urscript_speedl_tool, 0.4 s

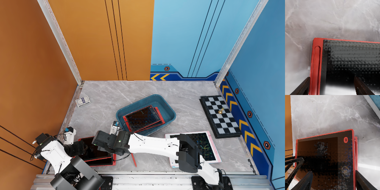R -180 757 291, -41 84 36, 90 44 1, 71. L -339 798 281, 21 90 39, 94 -29 16, 74. Camera 875, 0 77 64, 100 0 0

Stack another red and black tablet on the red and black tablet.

speedl(in_tool([-0.026, 0.102, 0.068, -0.24, 0.02, -0.08]), a=5) # right
rq_move(65) # right
speedl(in_tool([-0.005, -0.057, 0.061, 0.06, -0.01, 0.02]), a=5) # left
rq_move(59) # left
